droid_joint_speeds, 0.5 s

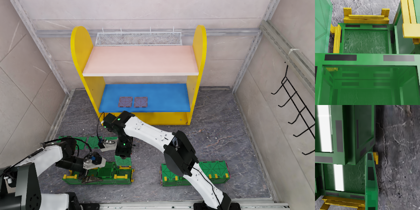R joints 57 136 126 -80 -16 -31, 216 110 104, -22 17 -96, 97 -1 -23, 6. L joints 10 79 32 -55 46 104, 161 206 79, -1 -75 -66, -100 0 1, 81. Camera -123 -52 888, 64 0 -77, -1 -100 -1

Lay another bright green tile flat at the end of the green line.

[-0.01, 0.03, 0.09, -0.11, 0.00, -0.03, 1.00, 0.00, 0.00, 0.00, 0.00, 0.00, 0.00, 0.27]
